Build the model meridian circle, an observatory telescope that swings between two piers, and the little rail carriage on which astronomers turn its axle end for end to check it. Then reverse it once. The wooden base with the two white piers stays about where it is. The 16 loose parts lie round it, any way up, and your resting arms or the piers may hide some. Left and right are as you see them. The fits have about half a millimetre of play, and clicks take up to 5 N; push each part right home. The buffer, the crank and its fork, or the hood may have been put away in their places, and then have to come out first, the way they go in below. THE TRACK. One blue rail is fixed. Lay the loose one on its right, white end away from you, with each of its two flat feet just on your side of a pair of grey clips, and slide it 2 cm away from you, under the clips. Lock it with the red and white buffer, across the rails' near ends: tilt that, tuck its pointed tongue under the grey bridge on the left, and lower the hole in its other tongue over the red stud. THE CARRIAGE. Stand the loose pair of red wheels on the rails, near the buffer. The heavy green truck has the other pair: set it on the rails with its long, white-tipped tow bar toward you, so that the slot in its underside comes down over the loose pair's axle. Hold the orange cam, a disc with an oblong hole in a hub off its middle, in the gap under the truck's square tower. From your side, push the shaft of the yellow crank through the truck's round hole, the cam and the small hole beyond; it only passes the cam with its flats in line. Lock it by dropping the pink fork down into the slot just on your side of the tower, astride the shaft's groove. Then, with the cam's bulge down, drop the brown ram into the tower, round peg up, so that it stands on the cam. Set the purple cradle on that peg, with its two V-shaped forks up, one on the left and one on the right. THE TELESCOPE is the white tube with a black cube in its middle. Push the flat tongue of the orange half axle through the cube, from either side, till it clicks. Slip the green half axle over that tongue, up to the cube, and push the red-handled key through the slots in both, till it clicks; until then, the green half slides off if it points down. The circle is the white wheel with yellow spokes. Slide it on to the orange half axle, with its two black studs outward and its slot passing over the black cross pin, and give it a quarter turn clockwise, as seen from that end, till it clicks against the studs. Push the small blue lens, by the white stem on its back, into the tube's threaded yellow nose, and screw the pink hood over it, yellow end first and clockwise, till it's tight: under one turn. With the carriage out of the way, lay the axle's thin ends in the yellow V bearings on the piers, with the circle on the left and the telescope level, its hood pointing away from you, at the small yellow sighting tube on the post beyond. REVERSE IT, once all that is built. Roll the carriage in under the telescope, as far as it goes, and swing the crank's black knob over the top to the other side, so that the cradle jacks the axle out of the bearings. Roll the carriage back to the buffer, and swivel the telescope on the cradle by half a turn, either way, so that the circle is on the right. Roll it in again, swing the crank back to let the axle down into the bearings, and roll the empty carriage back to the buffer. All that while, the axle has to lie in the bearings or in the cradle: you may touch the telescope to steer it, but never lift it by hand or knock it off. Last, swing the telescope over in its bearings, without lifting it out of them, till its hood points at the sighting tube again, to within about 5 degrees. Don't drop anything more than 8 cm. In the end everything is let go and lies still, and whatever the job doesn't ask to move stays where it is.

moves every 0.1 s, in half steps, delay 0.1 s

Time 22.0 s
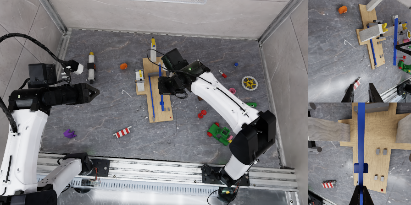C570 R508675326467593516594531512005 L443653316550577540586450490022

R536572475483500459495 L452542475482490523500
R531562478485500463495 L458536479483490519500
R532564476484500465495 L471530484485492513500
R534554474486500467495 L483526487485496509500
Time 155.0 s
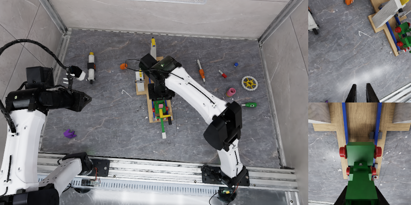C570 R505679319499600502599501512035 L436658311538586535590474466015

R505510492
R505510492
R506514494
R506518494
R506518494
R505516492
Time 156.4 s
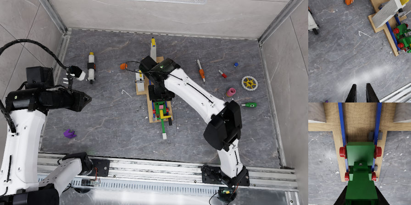C570 R506682319500600501599500512035 L436658311538586535590474466015

R502496496
R500494498
R500494498
R500494498
R500494498
R500494498
R502494498
R502496500
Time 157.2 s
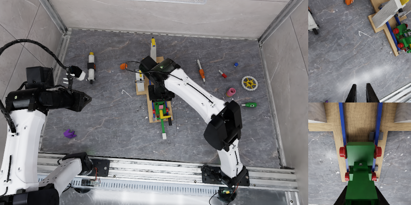C570 R506682319499600501599500512035 L436658311538586535590474466015

R502502498
R500510498500498498490
R500516500
R500520502
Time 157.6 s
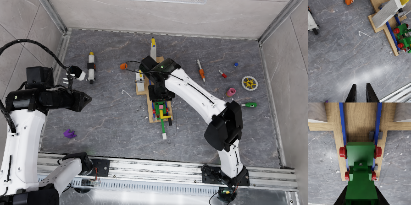C570 R506682318499600501599500512035 L436658311538586535590474466015

R500522502
R500520502
R500514504
R500508504
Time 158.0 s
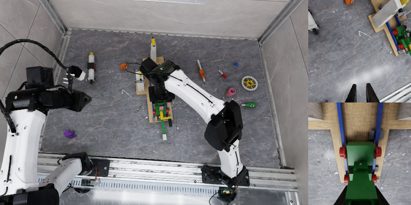C570 R506684318500600500599500512035 L436658311538586535590474466015

R500506506
R500506504
R500506504
R500506504
R500506504
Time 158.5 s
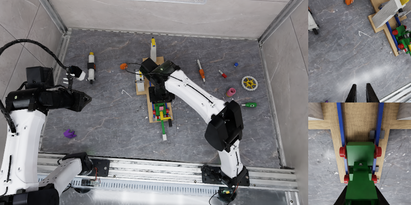C570 R506685318499600500599501512035 L436658311538586535590474466015

R500506504
R500506502
R500506502
R500506502
R502504502
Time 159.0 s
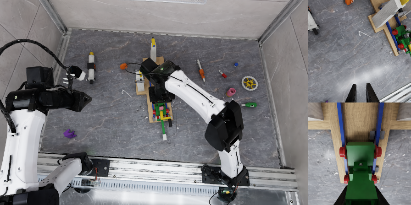C570 R506685318499600501599501512035 L436658311538586535590474466015

R502504502
R502504502
R502504500
R502504500
R500504500
R500500500
R498496502502498502490
R500496502
hold
R500496502500500500523
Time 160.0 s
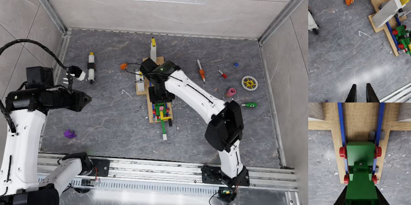C570 R506685318499600501599501513035 L436658311538586535590474466015

R498496500500500500523
R500498500500500500517
R498506498
R500514498
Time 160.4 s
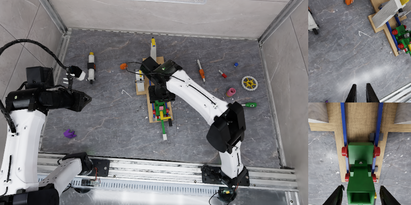C570 R506682318498600504599502513056 L436658311538586535590474466015

R500516498
R500516498
R500516498
R500518496
R500516498
R500516496
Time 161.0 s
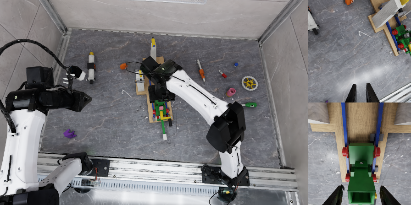C570 R506682319498600504599502513057 L436658311538586535590474466015

R500510498
hold
hold
hold
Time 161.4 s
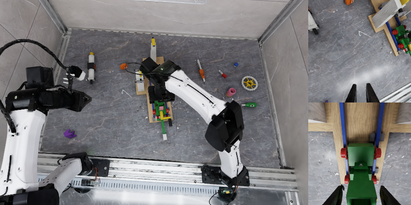C570 R506684319499600502599501513057 L436658311538586535590474466015

R500484500
R502466500500498500500
R506448494508496499483
R511440483514494497483
R522442468528490496491
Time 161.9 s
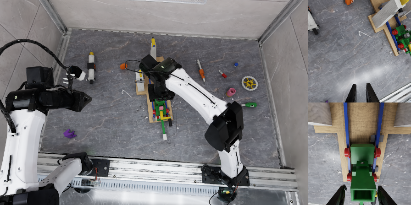C570 R505680319498600504599502513045 L436658311538586535590474466015

R527436458542484495500
R522444464552484498500
R509454487560484502500
R499474508564488504500
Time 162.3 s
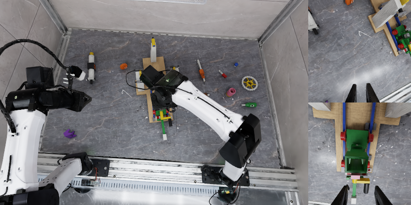C570 R509675310501599517598495521041 L436658311538586535590474466015

R493486519565490505500
R487484521567492509500
R485474521569494513500
R483466519571496517500
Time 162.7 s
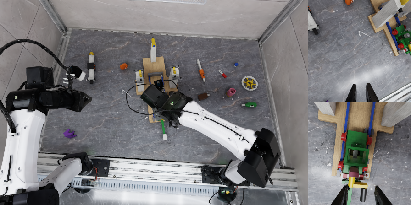C570 R510677307500592540596488527041 L436658311538586535590474466015

R483462519574498519500
R487460515572502521500
R491458513572504525500
R497454508570508529500
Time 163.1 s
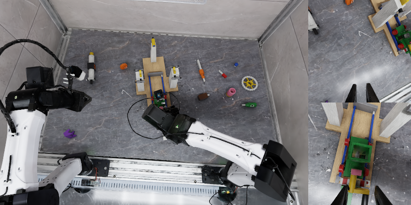C570 R510679304494578563594484529041 L436658311538586535590474466015

R502450504570510533500
R500452500569514537500
R500456498569516539500
R492466503559516538500
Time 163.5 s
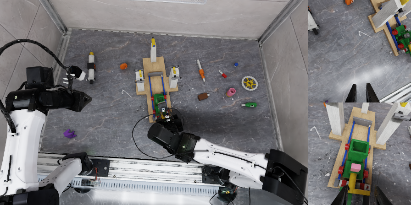C570 R511680300488558581595484525041 L436658311538586535590474466015

R488468507549516537500
R485470511541516535500
R489476509534516530500
R496478504528514524500
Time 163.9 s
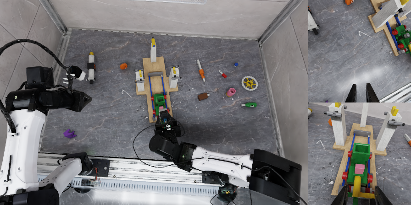C570 R509681299486540590597490520041 L436658311538586535590474466015

R500480502524512522500
R504482500521512521500
R506490498521512519500
R508490495519510517500
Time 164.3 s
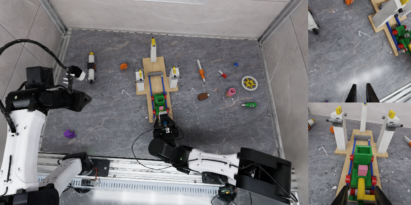C570 R508682299486532594598494517041 L436658311538586535590474466015

R510486497515510515500
R510480501513508515500
R510478503511508513500
R510484501509506509500
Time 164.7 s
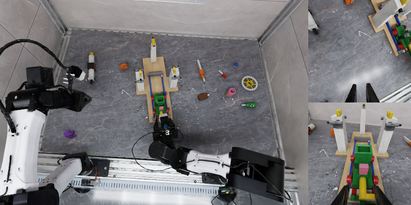C570 R507682298486528595599497516041 L436658311538586535590474466015

R512486501507506508500
R512488501506506506500
R510488499506506506500
R506490500504504504500
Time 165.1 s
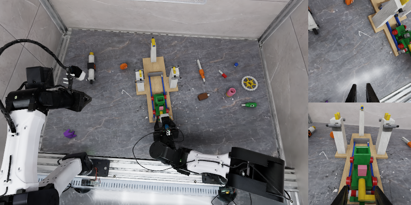C570 R508682298487526596599499514041 L436658311538586535590474466015

R502492500
R502496500
hold
hold
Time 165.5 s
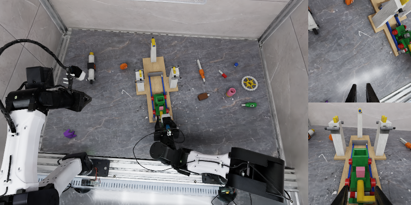C570 R509681298488524596599500512041 L436658311538586535590474466015

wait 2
R497500516
R496504530
R494508530
R492514535
R486518529
